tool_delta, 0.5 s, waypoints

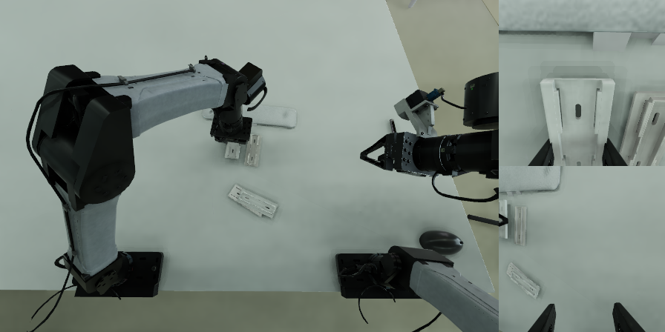R 266 398 175, -36 87 33, 92 38 -1, 51. L -49 541 290, -1 100 2, 99 2 -13, 40. Camera 564, 0 93 36, 100 0 0

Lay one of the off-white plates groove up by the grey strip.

R500500500500500500499 L493502504500497500488
